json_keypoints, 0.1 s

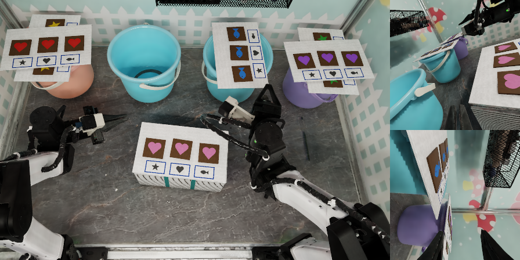R 407 -225 228, 98 -22 -1, 1 0 100, 44. L 357 163 174, 30 -95 -1, -88 -28 -39, 0. Camera 3 -1 873, 42 -4 -91, -1 -100 5
{"right": {"points": [290.3, -198.7, 229.5, 407.0, -225.2, 196.3, 407.6, -225.0, 260.6]}, "left": {"points": [320.2, 277.0, 174.5, 347.8, 159.9, 169.9, 365.4, 165.4, 177.8]}}

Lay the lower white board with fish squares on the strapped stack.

{"right": {"points": [292.1, -199.0, 225.4, 408.8, -225.3, 191.8, 409.6, -224.8, 256.3]}, "left": {"points": [319.4, 277.2, 173.0, 346.8, 160.0, 168.4, 364.4, 165.6, 176.1]}}
